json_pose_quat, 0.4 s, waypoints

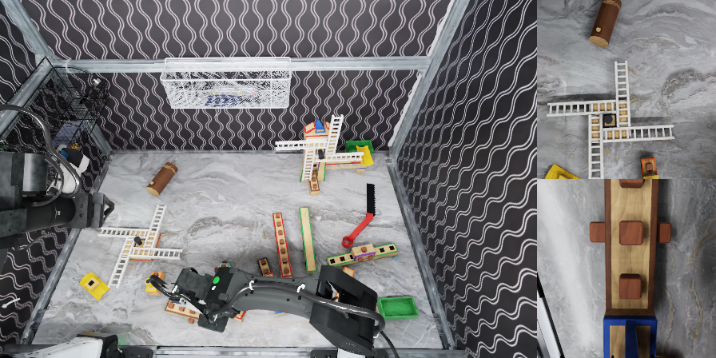R 109 45 74, 5 23 -97, 97 -23 0, 21. L 252 280 373, 62 -7 -78, -10 -100 1, 77. Camera -101 -108 914, 62 1 -79, 1 -100 -1
{"right": {"position": [0.109, 0.045, 0.074], "rotation": [0.074, -0.777, -0.618, -0.094], "gripper": 0.021}, "left": {"position": [0.252, 0.280, 0.373], "rotation": [0.021, 0.942, -0.044, 0.332], "gripper": 0.077}}

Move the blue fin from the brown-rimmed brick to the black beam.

{"right": {"position": [0.111, 0.050, 0.066], "rotation": [0.078, -0.775, -0.618, -0.100]}, "left": {"rotation": [0.022, 0.942, -0.045, 0.332]}}
